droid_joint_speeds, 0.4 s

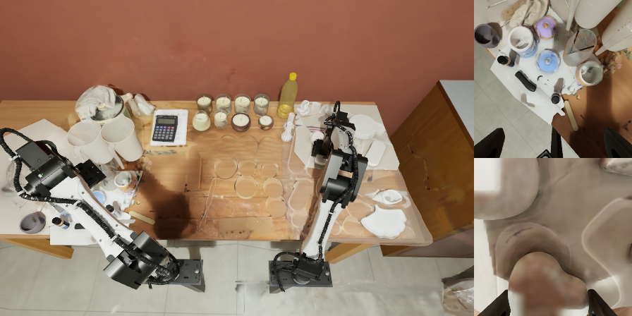R joints -17 130 104 -55 0 -1, 451 -365 25, 14 -5 -99, -28 -96 1, 68. L joints 51 77 92 -77 1 2, 187 450 281, 30 35 -88, 76 -66 0, 93. Camera -110 -14 948, 51 2 -86, 2 -100 -1

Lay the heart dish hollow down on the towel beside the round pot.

[0.00, 0.03, -0.02, 0.04, 0.00, 0.00, 0.42, 0.00, 0.00, 0.00, 0.00, 0.00, 0.00, 0.00]
